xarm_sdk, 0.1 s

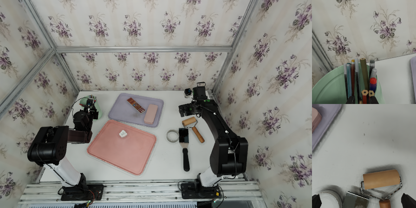R 404 -267 186, 55 14 -82, 26 -97 0, 84. L 464 336 168, 99 10 -7, 8 -94 -32, 13. Camera -138 -63 878, 65 -2 -76, -2 -100 1
right.set_servo_cartesian([403.9, -266.6, 186.0, 179.7, -34.6, 15.0])
right.set_gripper_position(797)
left.set_servo_cartesian([464.2, 335.9, 168.1, -103.1, -70.9, -71.6])
left.set_gripper_position(123)

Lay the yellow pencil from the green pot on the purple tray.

right.set_servo_cartesian([403.9, -266.6, 186.1, 179.6, -34.6, 14.9])
right.set_gripper_position(803)
left.set_servo_cartesian([463.9, 335.6, 168.1, -103.2, -70.8, -71.5])
left.set_gripper_position(91)
